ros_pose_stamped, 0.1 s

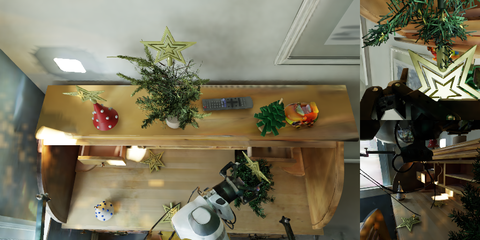R 580 -117 424, 71 -69 -12, 70 72 -1, 83. Camera 295 53 1413, 40 12 -91, 20 -98 -4
pose: {position: {x: 0.5800, y: -0.1170, z: 0.4243}, orientation: {x: 0.277, y: 0.695, z: -0.253, w: 0.613}}
gripper: {position: 0.0828}

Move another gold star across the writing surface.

pose: {position: {x: 0.5838, y: -0.1177, z: 0.4325}, orientation: {x: 0.280, y: 0.694, z: -0.251, w: 0.614}}
